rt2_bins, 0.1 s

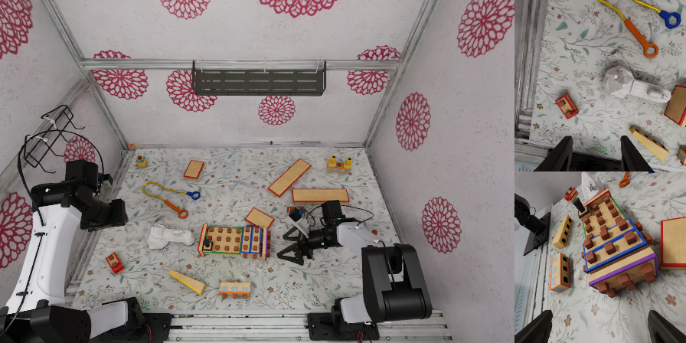R 215 -141 93, 3 89 -45, 85 -26 -46, 91. L 237 350 223, 29 6 -95, 20 -98 0, 45. Camera -130 -65 890, 63 1 -77, 0 -100 -1

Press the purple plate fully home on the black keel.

0 128 129 128 123 139 121 0 128 128 128 128 128 128 127
